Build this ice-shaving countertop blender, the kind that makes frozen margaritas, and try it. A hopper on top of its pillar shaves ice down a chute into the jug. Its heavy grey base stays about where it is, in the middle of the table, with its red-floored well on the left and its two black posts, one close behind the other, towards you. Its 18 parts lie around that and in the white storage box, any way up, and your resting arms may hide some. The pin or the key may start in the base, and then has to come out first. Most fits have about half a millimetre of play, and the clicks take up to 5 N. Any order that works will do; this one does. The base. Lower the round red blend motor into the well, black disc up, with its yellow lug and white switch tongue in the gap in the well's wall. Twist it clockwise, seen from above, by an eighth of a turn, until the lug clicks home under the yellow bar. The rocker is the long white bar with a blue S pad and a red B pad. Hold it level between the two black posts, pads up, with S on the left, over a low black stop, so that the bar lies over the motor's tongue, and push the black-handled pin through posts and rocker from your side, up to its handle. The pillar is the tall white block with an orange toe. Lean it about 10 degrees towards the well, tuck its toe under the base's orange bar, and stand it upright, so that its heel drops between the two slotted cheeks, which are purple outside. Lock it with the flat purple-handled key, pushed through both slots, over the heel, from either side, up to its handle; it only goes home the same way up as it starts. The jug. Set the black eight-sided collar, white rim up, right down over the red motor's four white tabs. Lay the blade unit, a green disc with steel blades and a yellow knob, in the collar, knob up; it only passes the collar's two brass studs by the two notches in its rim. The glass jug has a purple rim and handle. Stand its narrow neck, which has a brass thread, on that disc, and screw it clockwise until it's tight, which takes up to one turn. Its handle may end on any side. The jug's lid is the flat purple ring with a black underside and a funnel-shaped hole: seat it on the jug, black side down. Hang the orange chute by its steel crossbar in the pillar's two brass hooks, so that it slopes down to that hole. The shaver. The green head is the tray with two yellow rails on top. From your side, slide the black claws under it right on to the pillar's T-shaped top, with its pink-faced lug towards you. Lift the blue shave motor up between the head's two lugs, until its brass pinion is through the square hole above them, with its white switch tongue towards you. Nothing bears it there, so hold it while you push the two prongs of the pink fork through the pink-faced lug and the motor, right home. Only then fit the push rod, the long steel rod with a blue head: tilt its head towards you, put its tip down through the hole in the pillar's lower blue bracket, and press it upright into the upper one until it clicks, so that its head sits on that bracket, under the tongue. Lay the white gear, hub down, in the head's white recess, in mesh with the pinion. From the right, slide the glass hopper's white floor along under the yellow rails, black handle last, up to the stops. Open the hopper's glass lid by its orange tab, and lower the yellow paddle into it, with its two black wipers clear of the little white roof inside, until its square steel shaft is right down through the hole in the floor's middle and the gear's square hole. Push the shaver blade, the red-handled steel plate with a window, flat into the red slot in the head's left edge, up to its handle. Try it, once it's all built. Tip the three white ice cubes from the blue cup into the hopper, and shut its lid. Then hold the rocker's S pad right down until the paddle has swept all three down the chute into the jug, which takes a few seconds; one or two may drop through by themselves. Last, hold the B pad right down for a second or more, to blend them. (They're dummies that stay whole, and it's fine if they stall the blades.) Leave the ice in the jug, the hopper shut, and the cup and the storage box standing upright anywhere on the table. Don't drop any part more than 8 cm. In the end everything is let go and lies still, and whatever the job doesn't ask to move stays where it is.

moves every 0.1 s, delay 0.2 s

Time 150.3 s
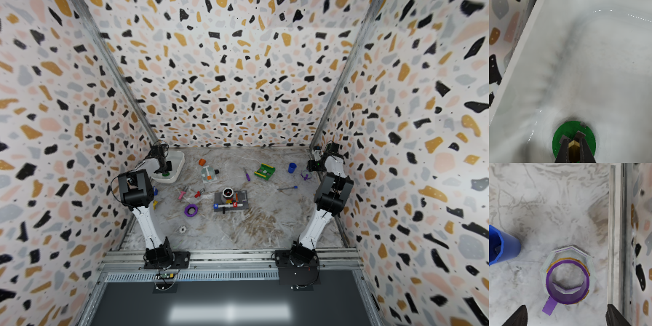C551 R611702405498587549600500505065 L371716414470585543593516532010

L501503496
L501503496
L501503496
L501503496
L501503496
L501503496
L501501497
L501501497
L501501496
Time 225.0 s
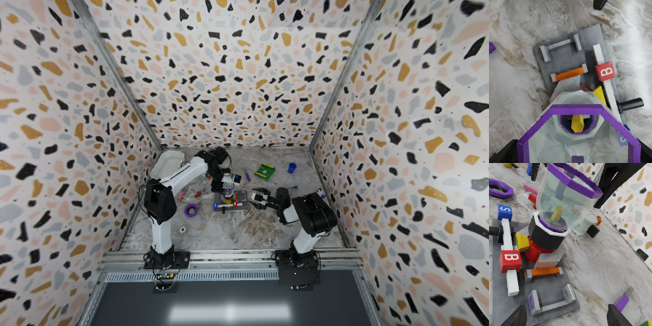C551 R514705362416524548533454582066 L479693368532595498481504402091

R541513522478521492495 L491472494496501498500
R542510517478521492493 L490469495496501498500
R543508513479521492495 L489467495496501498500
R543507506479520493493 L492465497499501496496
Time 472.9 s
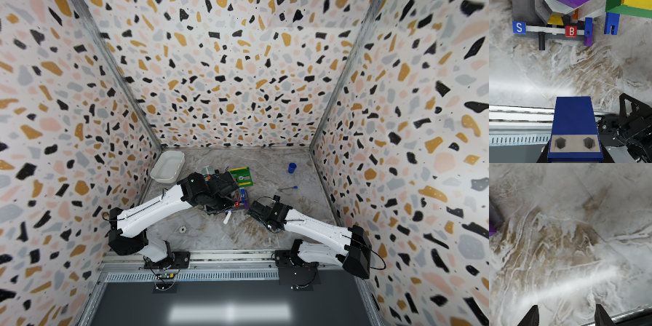C551 R532699322507594533594505465047 L484665324524595520592471528032

R486487489478508514500 L519513507503491493490
R485485490478508515500 L515517514504493495490
R484483490479508516500 L515514515505496494490
R483480492479508517500 L516510517506496494490
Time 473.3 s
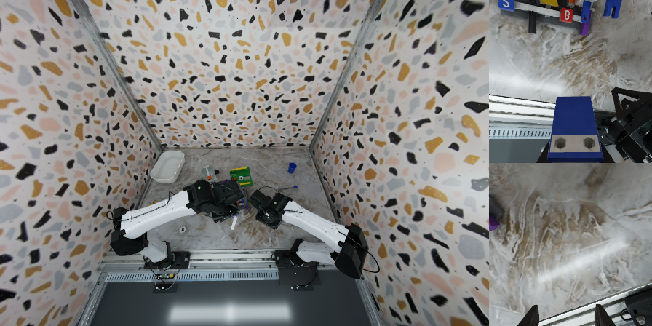C551 R529697322498599515587509452047 L490669320526595519588469536032

R482478493480508518500 L515510518506497494490
R482475495481508519500 L515511518506497494490
R481474497481508520500 L515512518506497495490
R482471499482508521500 L515512517505498495490
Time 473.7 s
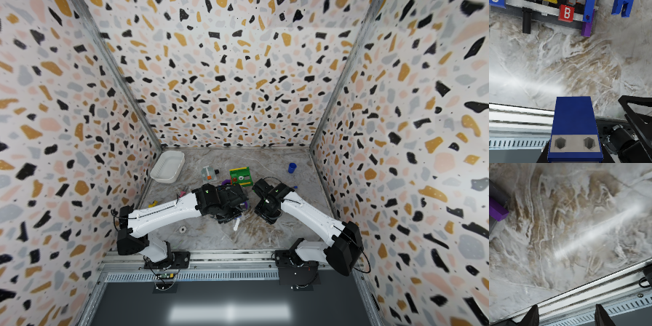C551 R524693323483598498578513439047 L492677322526595520587468537032

R482469501483509521500 L516511518505498495490
R483466503484508522500 L512504515506498495490
R483464506485509523500 L510497512506499495490
R485463508485509524500 L508491510505499495490
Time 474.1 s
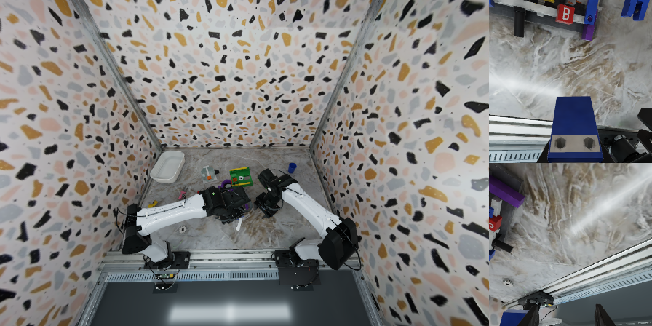C551 R520687327464592488567517427047 L495685324526595520587468538032

R487463508487508523500 L506489509505499495490
R489469503490505519500 L505489509505499496490
R485477499492503516500 L504490508505499496490
R482485497493502514500 L504490508505499497490
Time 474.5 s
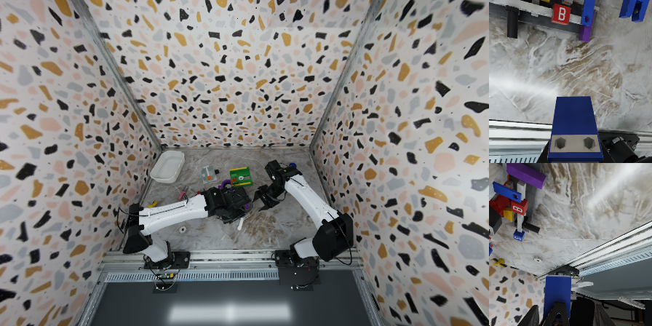C551 R517679333445582484553519417047 L496686325527594521586467538032

R483489498494503512500 L503490508505499497490
R485494497496502509500 L503489508505499497490
R487498495496501506500 L503489508505499497490
R488500492497500505500 L503489508505499497490
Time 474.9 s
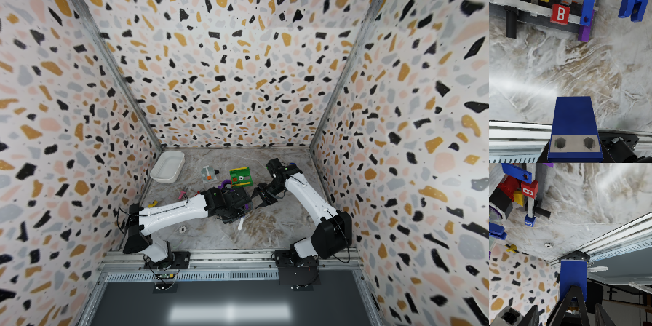C551 R513677335436575483548521415047 L496686325527594521586467538032

R489499492498499504500 L503489508505499497490
R490500492498500504500 L503489508505499497490
R490498493499500504500 L503490507504499497490
R493497493499499503500 L503490506504499497490
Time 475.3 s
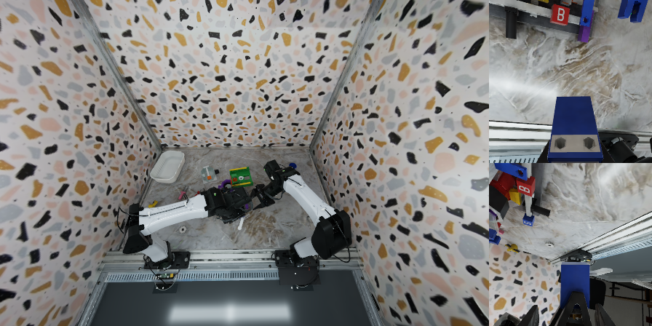C551 R511679334435573482547520414047 L496686325527594521586466538032

R495493493499499503500 L503491505503499497490
R497492494499499503500 L502491504502500497490
R497492493499499503500 L502491503502500497490
R497492493499499503500 L502492503502500497490
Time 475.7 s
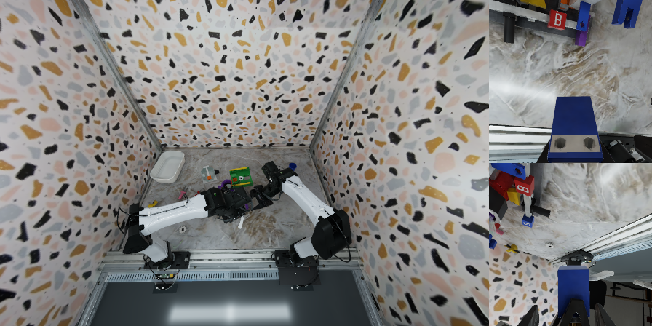C551 R509680334434573482546520414047 L497685326527593523586465538032

R498492493499499503500 L502492502
R498492493499499503500 L502492502
R498492492499499503500 L501492502
R498492492499499503500 L501492501
